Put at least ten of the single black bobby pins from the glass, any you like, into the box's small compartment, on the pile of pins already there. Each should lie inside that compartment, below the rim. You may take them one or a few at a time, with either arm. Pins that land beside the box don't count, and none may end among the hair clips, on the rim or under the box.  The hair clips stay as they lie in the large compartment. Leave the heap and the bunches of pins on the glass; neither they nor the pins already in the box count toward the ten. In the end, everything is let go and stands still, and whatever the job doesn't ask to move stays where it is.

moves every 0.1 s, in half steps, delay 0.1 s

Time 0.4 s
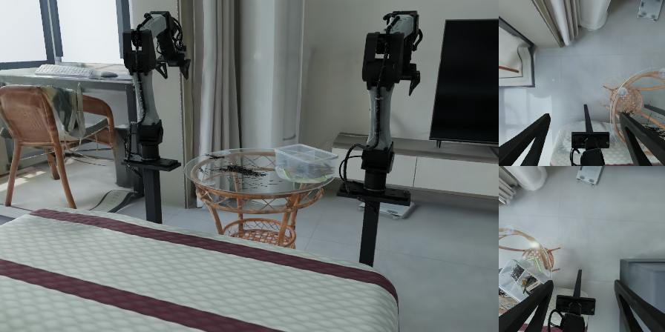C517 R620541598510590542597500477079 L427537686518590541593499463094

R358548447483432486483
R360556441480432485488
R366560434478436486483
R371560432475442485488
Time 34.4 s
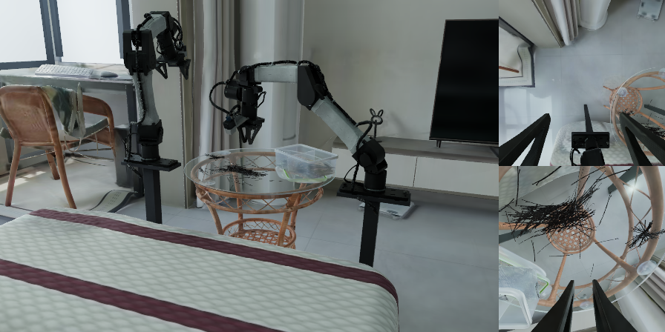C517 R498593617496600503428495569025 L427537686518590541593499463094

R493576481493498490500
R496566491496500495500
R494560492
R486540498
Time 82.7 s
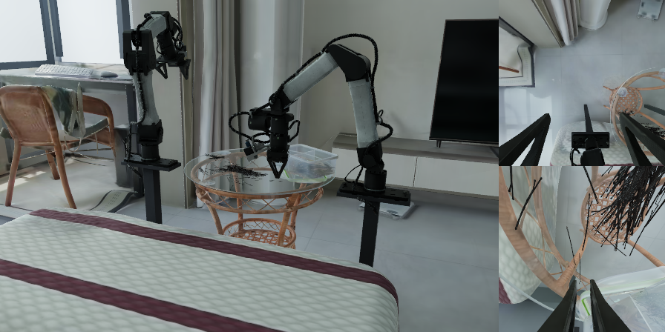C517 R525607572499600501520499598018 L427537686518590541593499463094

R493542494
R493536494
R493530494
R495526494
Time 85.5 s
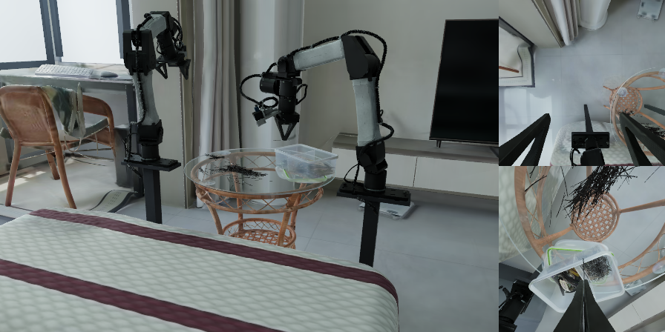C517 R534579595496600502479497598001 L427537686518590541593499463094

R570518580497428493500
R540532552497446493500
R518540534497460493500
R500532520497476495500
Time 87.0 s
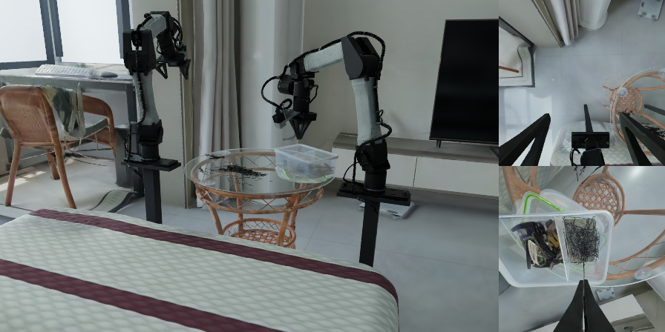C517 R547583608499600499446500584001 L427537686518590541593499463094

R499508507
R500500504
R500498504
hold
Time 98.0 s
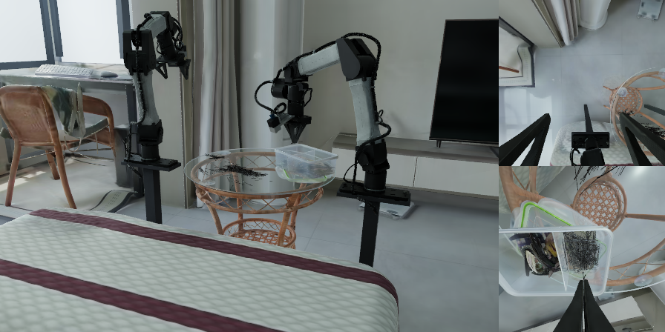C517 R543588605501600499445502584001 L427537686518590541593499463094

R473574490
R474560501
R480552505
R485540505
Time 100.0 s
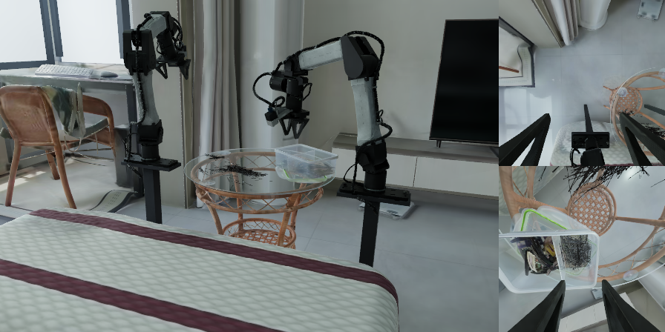C517 R541575604496600505445493583055 L427537686518590541593499463094

R549452431487502491500
R539474442487502491500
R526490457487502491500
R518500467490502492500
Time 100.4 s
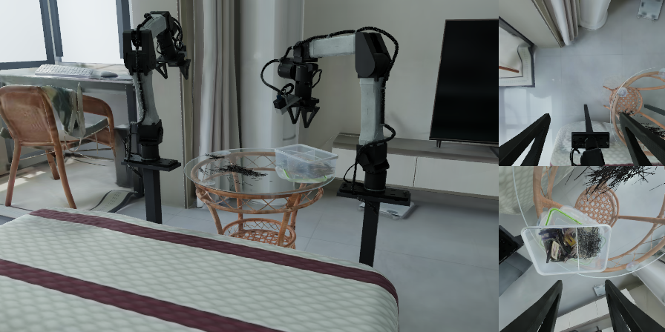C517 R547568598497600504445495583059 L427537686518590541593499463094

R512504474490502493500
R510502478490502493500
R506500480493502494500
R507500481493502494500
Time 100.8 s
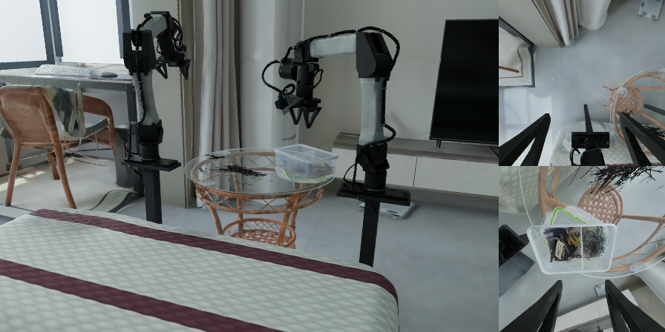C517 R547568597498600503445496583059 L427537686518590541593499463094

R507500481493502494500
R507500481493502494500
R507500481493502494500
R507500481493502494500
R503500483494502496500
R503500488
R501500493
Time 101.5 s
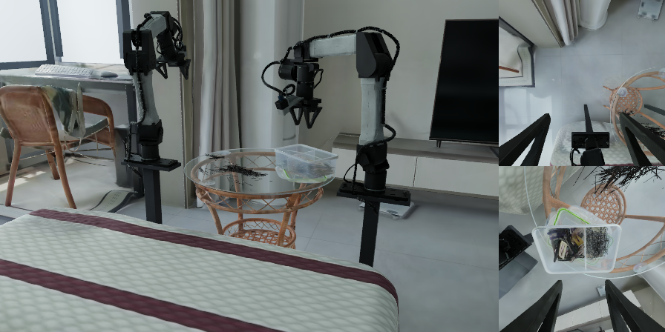C517 R548568595500600501445499584059 L427537686518590541593499463094

hold
hold
hold
hold
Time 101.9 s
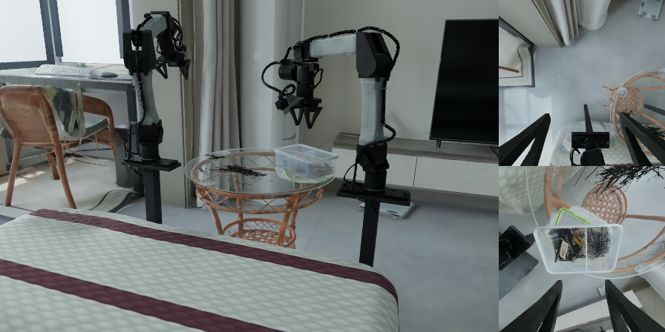C517 R548568595500600500446500584059 L427537686518590541593499463094

hold
hold
hold
hold
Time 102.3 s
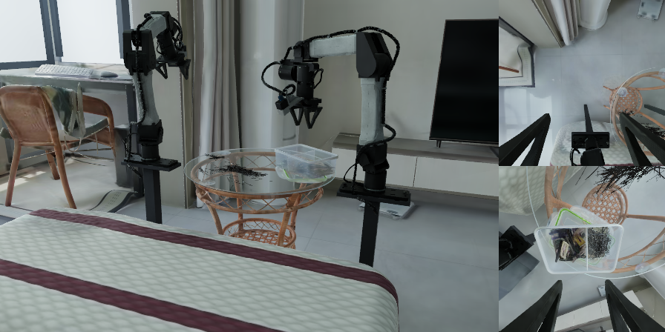C517 R548568595500600500446500584059 L427537686518590541593499463094

hold
hold
hold
hold
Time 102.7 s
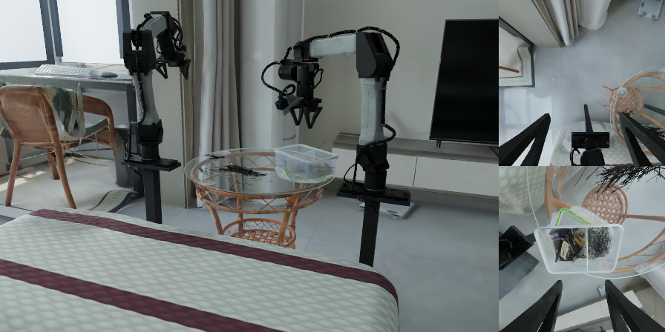C517 R548568595500600500446500584059 L427537686518590541593499463094

done
